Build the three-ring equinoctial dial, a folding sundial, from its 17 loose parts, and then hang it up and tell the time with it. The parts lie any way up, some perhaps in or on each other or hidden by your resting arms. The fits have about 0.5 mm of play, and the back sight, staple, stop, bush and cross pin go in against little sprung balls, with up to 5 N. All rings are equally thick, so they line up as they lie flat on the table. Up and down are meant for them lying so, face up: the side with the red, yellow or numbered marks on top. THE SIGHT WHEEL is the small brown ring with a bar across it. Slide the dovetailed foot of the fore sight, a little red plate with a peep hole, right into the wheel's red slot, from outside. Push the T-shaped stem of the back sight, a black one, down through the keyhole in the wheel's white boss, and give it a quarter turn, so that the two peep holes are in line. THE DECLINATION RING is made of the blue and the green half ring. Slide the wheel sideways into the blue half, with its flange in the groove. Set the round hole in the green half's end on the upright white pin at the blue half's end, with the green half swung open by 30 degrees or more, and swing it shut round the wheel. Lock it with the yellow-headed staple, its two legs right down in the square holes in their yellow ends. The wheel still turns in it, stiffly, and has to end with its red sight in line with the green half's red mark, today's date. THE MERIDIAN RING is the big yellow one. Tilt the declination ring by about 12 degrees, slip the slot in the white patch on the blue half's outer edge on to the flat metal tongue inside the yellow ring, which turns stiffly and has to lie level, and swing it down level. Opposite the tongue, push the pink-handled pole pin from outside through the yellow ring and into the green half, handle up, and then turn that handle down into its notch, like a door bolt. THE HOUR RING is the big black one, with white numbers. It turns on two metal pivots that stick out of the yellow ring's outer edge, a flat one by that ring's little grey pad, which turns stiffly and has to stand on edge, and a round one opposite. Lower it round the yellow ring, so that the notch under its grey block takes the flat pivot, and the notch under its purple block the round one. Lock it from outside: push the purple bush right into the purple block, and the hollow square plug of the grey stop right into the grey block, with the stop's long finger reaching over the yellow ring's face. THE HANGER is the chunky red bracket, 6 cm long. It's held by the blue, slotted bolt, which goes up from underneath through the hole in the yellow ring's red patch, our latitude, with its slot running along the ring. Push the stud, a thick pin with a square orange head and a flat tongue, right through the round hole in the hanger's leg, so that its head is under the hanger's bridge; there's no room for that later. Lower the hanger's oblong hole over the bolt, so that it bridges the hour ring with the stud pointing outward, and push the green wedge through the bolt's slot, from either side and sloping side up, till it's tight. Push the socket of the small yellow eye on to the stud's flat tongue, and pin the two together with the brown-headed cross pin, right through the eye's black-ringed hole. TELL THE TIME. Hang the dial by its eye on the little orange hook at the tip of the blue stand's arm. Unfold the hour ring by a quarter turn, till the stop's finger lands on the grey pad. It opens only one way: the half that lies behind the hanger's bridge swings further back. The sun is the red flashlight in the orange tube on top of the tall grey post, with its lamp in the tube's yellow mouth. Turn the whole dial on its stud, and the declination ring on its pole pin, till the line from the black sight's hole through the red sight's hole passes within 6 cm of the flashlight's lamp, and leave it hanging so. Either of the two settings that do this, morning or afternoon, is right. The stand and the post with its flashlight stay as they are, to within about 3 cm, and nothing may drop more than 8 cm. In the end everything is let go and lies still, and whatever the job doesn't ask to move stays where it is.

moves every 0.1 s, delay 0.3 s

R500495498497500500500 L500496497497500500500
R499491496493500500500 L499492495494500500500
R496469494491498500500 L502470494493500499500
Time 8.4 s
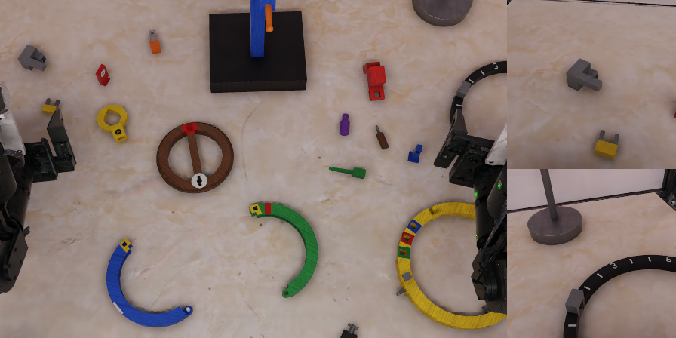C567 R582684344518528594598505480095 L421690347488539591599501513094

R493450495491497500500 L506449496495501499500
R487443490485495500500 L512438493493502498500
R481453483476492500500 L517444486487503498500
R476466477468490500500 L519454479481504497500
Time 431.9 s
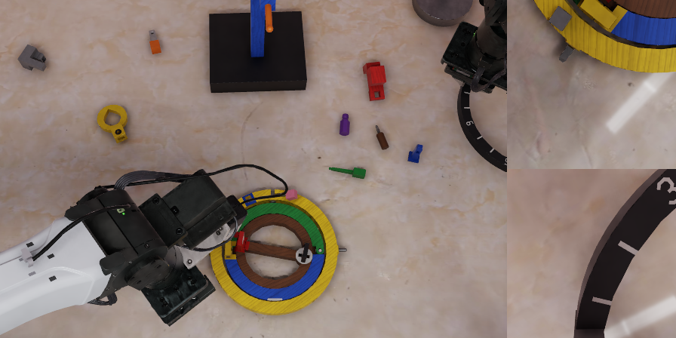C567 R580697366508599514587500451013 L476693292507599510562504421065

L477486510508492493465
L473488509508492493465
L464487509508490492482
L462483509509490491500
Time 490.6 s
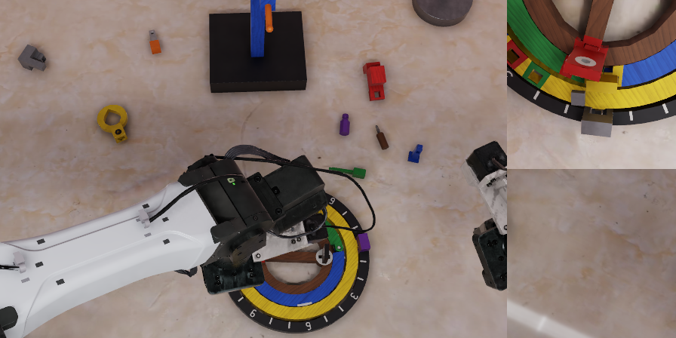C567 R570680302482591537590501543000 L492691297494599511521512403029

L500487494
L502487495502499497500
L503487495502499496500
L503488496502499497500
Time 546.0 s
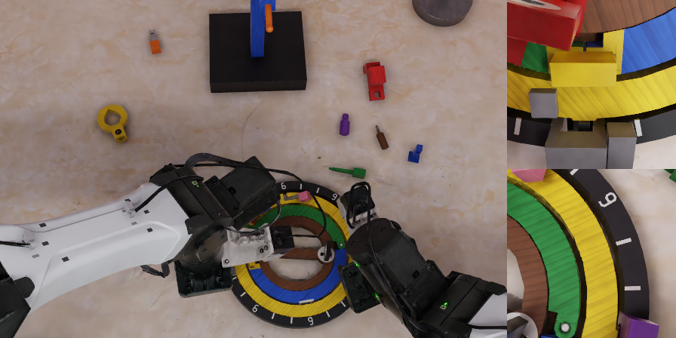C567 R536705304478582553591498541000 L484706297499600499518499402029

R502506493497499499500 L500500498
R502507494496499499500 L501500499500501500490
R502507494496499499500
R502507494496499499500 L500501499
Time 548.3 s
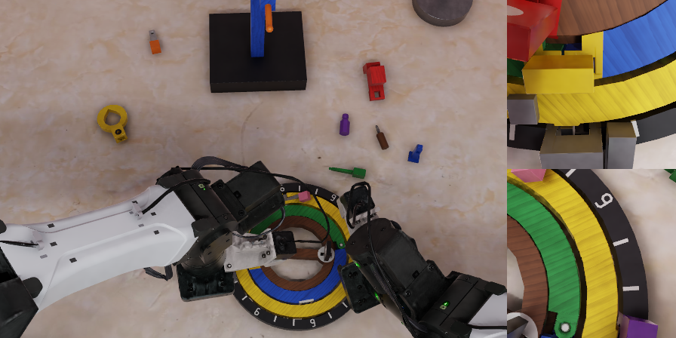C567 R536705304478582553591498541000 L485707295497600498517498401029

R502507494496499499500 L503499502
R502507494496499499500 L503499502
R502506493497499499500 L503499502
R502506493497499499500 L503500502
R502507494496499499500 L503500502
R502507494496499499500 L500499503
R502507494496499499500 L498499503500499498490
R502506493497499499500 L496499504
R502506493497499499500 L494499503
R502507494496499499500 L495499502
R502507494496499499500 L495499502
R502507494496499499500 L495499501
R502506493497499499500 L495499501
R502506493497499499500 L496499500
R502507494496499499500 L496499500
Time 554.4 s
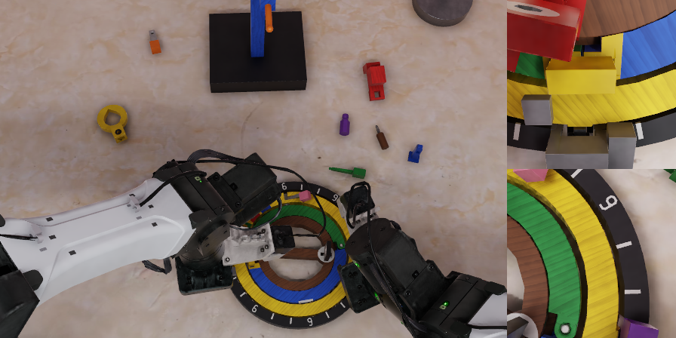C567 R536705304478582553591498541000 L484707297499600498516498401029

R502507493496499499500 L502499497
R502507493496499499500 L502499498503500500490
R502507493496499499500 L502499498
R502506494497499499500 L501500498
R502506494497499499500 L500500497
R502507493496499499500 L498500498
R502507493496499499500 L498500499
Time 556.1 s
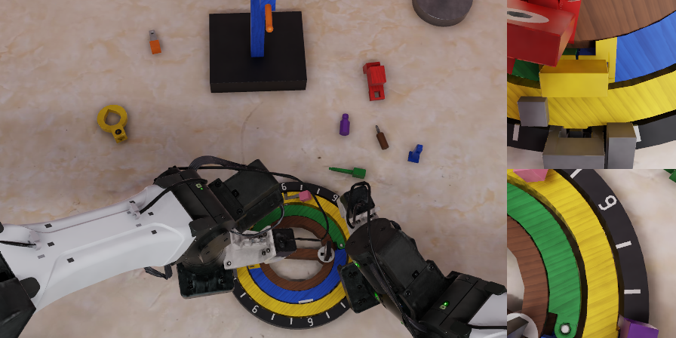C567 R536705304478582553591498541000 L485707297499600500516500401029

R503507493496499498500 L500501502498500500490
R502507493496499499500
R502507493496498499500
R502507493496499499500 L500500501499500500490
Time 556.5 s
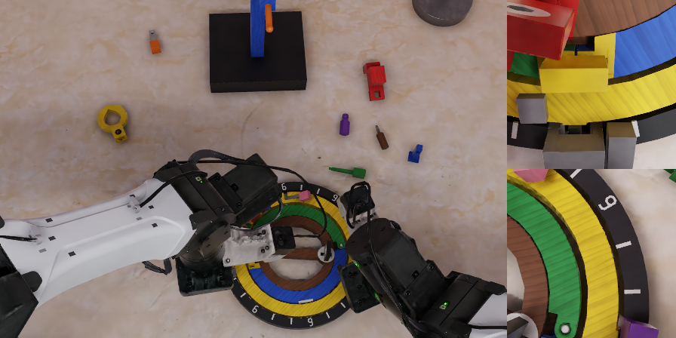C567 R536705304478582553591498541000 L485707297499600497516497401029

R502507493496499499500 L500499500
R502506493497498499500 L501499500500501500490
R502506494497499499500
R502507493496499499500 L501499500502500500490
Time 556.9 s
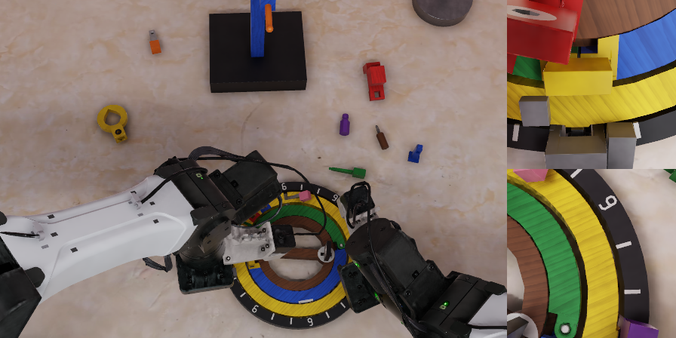C567 R536705304478582553591498541000 L485707297499600495516496401029

R503507493496499499500
R502507493496499499500
R502507493496499499500 L501499500503500500490
R502507493496499499500 L500499500503500500490
R502507493496499499500 L500499501504500500490
R502507493496499499500 L500499500504500500490
R503507493496499499500 L500498499504500500490
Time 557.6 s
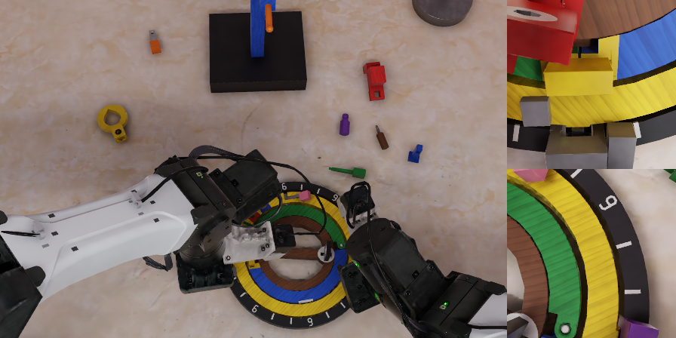C567 R536705304478582553591498541000 L485707297499600495516495401029

R502507493497499499500 L500498499503499500490
R502506493497499499500 L500498500
R502506494496499499500 L500498500502500500490
R503507494496499499500
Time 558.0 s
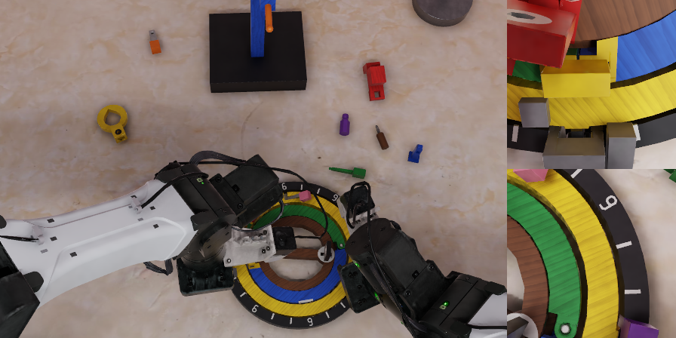C567 R536705304478582553591498541000 L485707297498600498516499401029

R502507493496499498500 L500498499
R502507493497498499500 L500499499
R502506493497498499500 L499499500500499500490
R502507493496499499500
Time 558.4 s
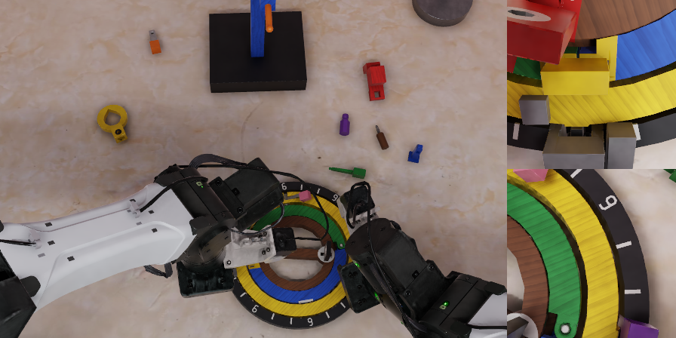C567 R536705304478582553591499541000 L485707297498600500516500401029

R502507493496499499500 L500499500499499500490
R502507494497499499500 L500499500498500500490
R502507493496499498500 L500500499
R502506493496499499500 L500500500498500500490
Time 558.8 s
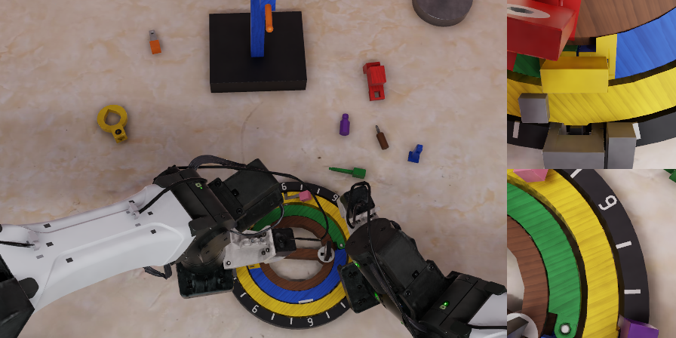C567 R536705304478582553591498541000 L485706297498600500516501401029

R502506494497499499500
R502506494497499499500
R502507493496499499500
R503507493496499499500
R502507494496499499500
R502507493496499499500
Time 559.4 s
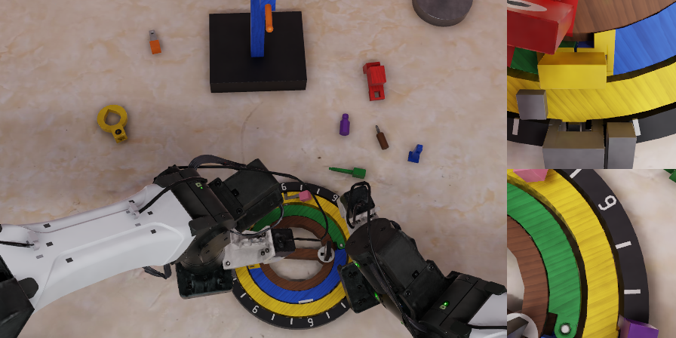C567 R536705304478582553591499541000 L484706296498600500516500401029

R502506493497498499500
R502506493497499499500
R502507493496499499500 L501502500
R503507493496499499500
R502507493496499499500
R502507493497499499500
R502507493497499499500
R502507493496499499500
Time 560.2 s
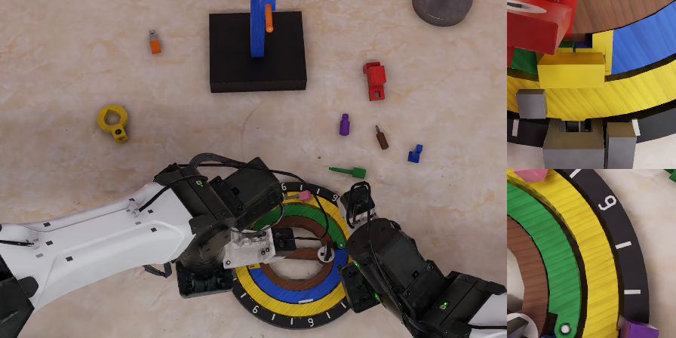C567 R536705304478582553591499541000 L484706296498600499516499401029

R503507494496499499500
R502506494497499499500 L501500500499500499490
R502507493497498499500 L500500500
R502507493496498498500
R503507493496499498500 L500501500498500499490
R502507493496499499500
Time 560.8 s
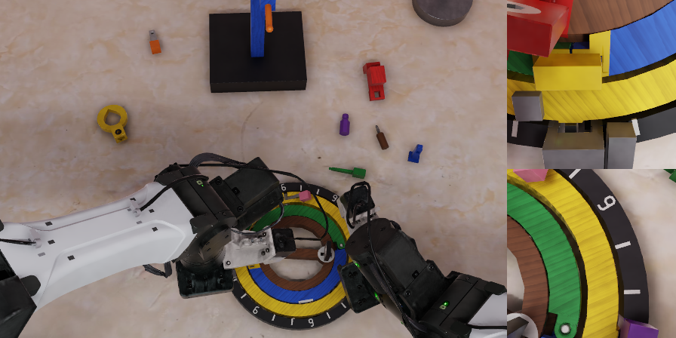C567 R536705304478582553591499541000 L484706296498600498516498401029

R502507493497499499500
R502507493497499499500
R503507493496499499500 L500500502499500500490
R503507493496499499500 L501500501
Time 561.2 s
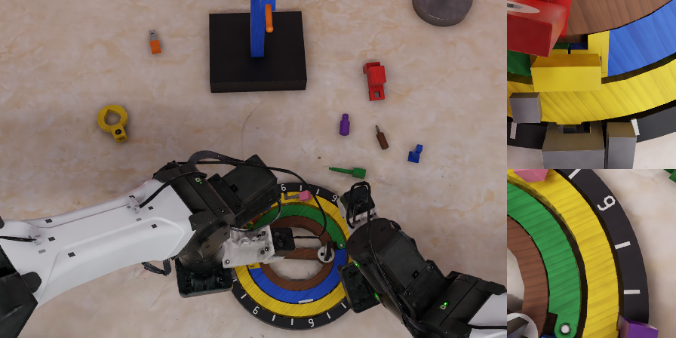C567 R536705304478582553591499541000 L484707296499600496516496401029

R502507493496499498500
R502507493496498498500 L501501500501501500490
R502506494497499499500
R502506494497499499500 L500501501502500501490
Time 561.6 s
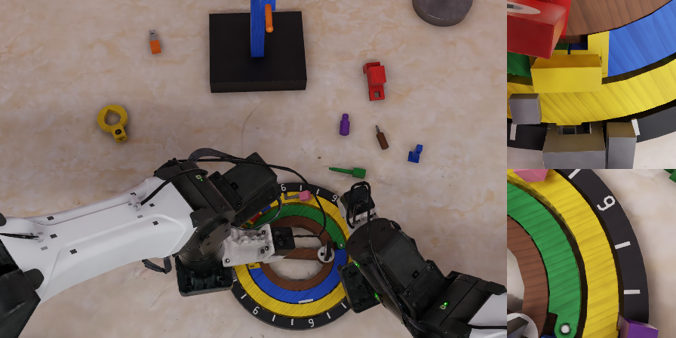C567 R536705304478582553591499541000 L484707296499600495516495401029

R502507493496499499500
R502507493496499499500 L500501501503500501490
R503507493497499498500 L500501502503500501490
R502507493496499499500 L499501502504500501490
R503507494496499499500 L499501502504500501490
R502507493496499499500 L499501500503500501490
R502507493496498499500 L496500498
R502507493497498498500 L496500499502499501490
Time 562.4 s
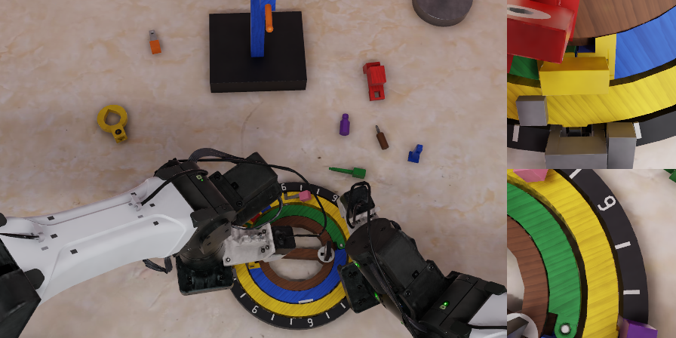C567 R536705304478582553591499541000 L485707297499600496516496401029

R502507493497499498500 L496500498
R503507493496499499500 L496500498
R503506494496499499500 L497500499501500502490
R502507493496499499500 L496499500
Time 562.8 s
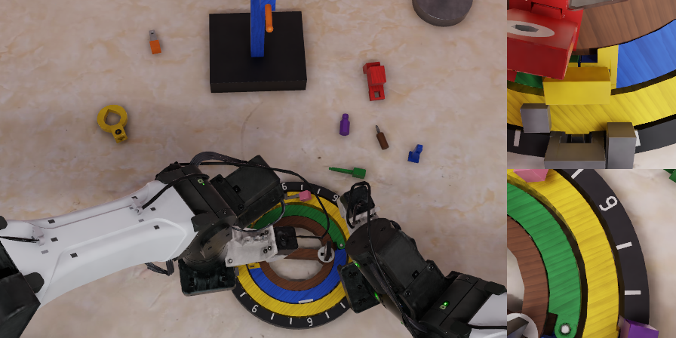C567 R536705304478582553591499541000 L485707297499600499516499401029

R502507493496498499500 L496499501500499502490
R502507493496498499500 L496499501
R502507493496498499500 L496499501499499501490
R502507493496498499500 L496498500
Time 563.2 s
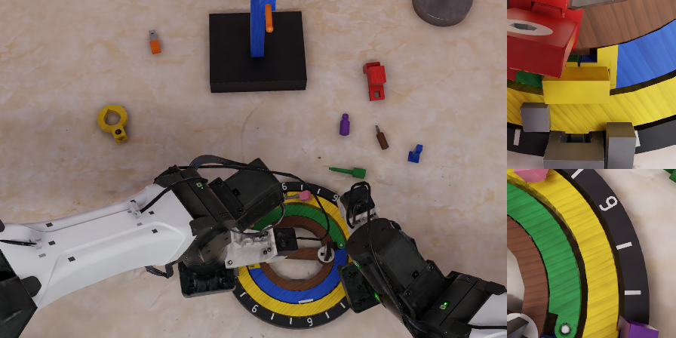C567 R536705304478582553591499541000 L485707297499600500516500401029

R502506493496498499500 L497498500498500501490
R502507493496498499500 L497498499
R502507493496498499500 L497498499497500501490
R501507493496498499500 L497498499496500500490
R502507493496498499500 L498498500496500500490
R502507493496498499500 L502498501497501499490
R502507493496498499500 L506498500498501498490
R502507493496498499500 L506500499498501498490
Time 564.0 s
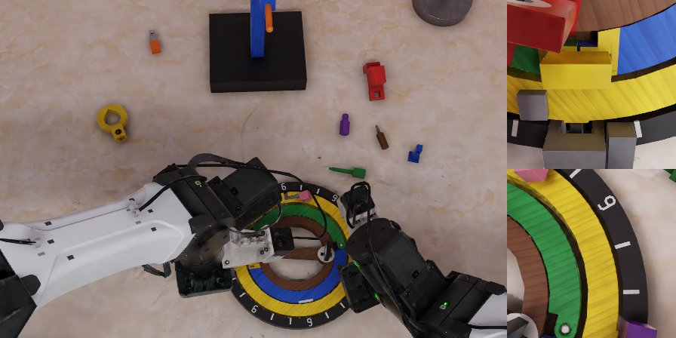C567 R536705304478582553591499541000 L484707297497600499517499401029

R502507493496498499500 L503502498497500498490
R502507493496498499500 L503503498497500498490
R502507493496498499500 L503502499497500498490
R502507493496498499500 L504503499
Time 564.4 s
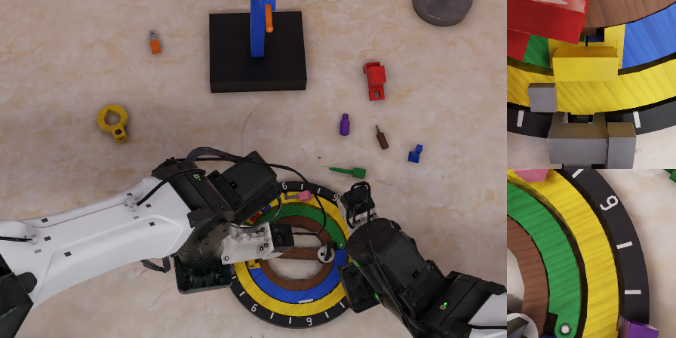C567 R536705304478582553591499541000 L484705297498600498517498401029

R502507493496498499500 L504502499499501499490
R502507493496498499500 L504502499
R502507493496498499500 L504501500501501499490
R501507493496498499500 L504501500
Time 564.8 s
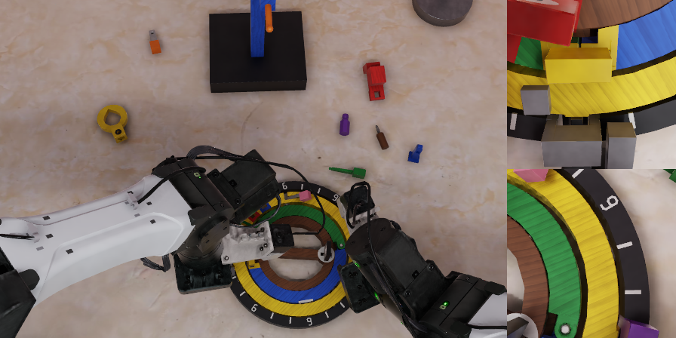C567 R536705304478582553591499541000 L484706297498600495517496401029

R502507493496498499500 L504501500502501499490
R502507493496498499500 L503502500
R502507493496498499500 L503502501503500500490
R502507493496498499500 L503502501
R502507493496498499500 L502502500
R502507493496498499500 L504502500
R502507493496498499500 L504502500
R502506493496498499500 L505502500
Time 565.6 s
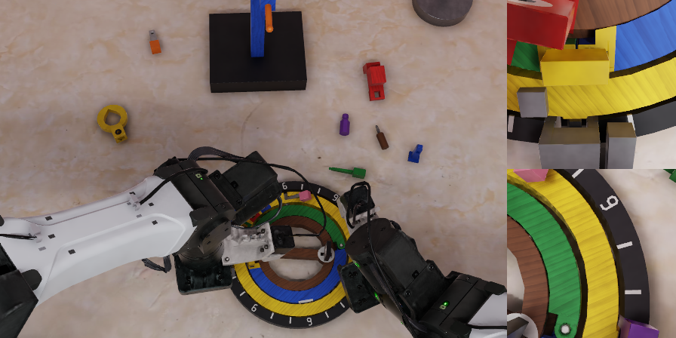C567 R536705304478582553591499541000 L484706297497600496516497401029

R502507493496498499500 L507502501
R502507493496498499500 L506502501
R502507493496498499500 L506501501
R502507493496498499500 L506500502
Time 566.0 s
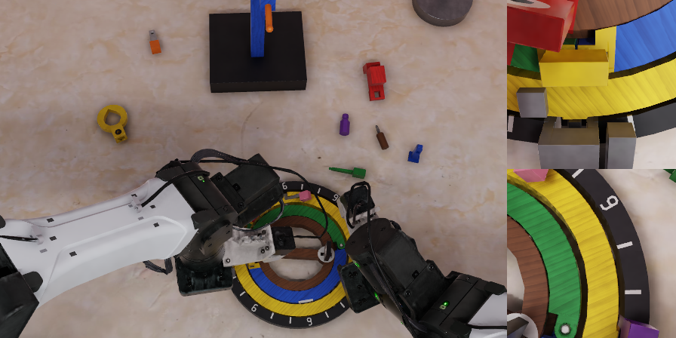C567 R536705304478582553591499541000 L484706297497600497516498401029

R502507493496498499500 L506499502
R502507493496498499500 L506499502
R502507493496498499500 L506499502
R502507493496498499500 L506500502
R502507493496498499500 L506499502
R502507493496498499500 L506499502
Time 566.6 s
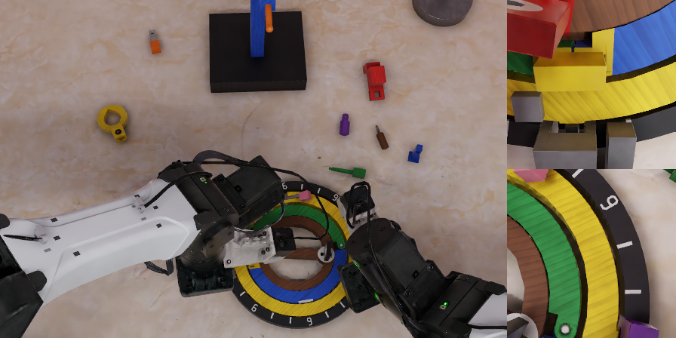C567 R536705304478582553591499541000 L484707296496600497516498401029

R501507493496498499500 L506500502
R502507493496498499500 L506500502
R502507493496498499500 L506500502
R502507493496498499500 L506500502
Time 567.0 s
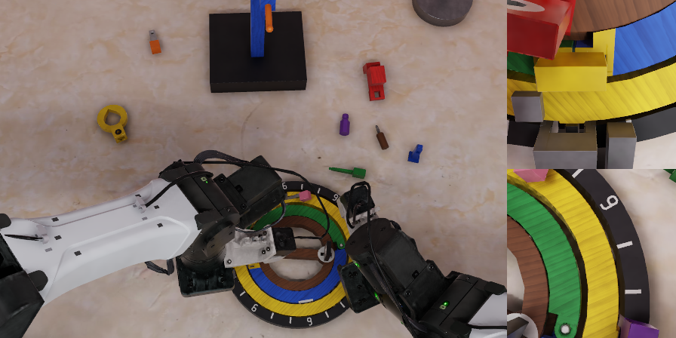C567 R536705304478582553591499541000 L484707296496600497517498401029

R502507493496498499500 L504500503501501497490
R502507493496498499500 L502499504501500497490
R502507493496498499500 L501499504501500497490
R502506493496498499500 L500500504501500497490
R502507493496498499500 L499500503501500497490
R502507493496498499500 L497500503501500497490
R502507493496498499500 L497500503501500497490
R502507493496498499500 L497500503501500497490
R502507493496498499500 L498500503501500497490
R502507493496498499500 L498500503501500497490
R502507493496498499500 L498500503501501497490
R502507493496498499500 L498500503501500497490
R502506493496498499500 L498500503501500497490
R502506493496498499500 L498500502
R502507493496498499500 L498500502
R502507493496498499500 L499499502
R502507493496498499500 L499499502
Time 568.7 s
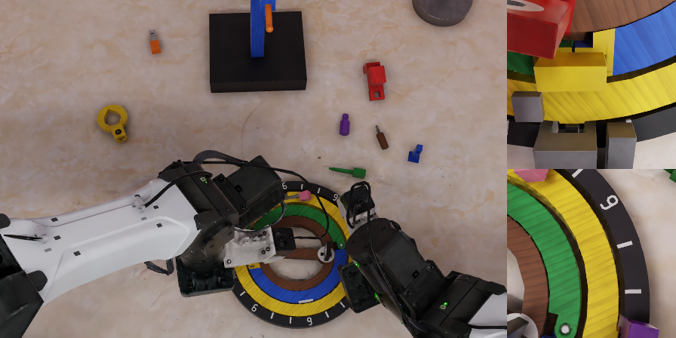C567 R536705304478582553591499541000 L484707296496600497517498401029

R502507493496498499500 L498499502
R502507493496498499500 L498499502
R502506493496498499500 L499499502
R502507493496498499500 L499499501
R502507493496498499500 L499499501
R502507493496498499500 L499499501
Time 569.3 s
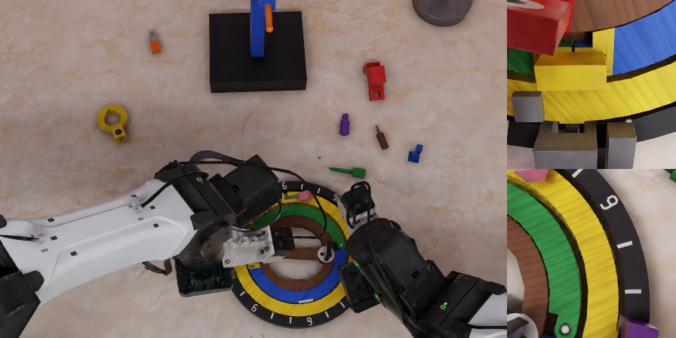C567 R536705304478582553591499541000 L484707296498600497516497401029

R502507493496498499500 L499499501
R502507493496498499500 L499499501
R502507493496498499500 L499499502
R502507493496498499500 L498499502
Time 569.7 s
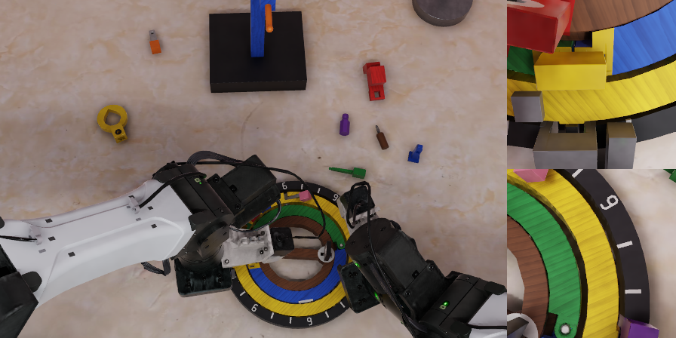C567 R536705304478582553591499541000 L484707296498600497516497401029

R502507493496498499500 L499499502
R502507493496498499500 L499499502
R502507493496498499500
R502507492496498499500
R501507492496498499500
R501507493496498499500
R502507493496498498500
R502507493496498498500
R502507493497498498500
R502506493497499499500
R502506493497499499500
R503507493496499498500
R502507493496498498500
R502507493497498498500
R502507493497498498500
R502507493496498498500 L498498500
R503507493496498498500 L498497501501501501490
R502506493497498498500 L498497501
R502507493497499498500 L498497501
R503507493496499499500 L496498499
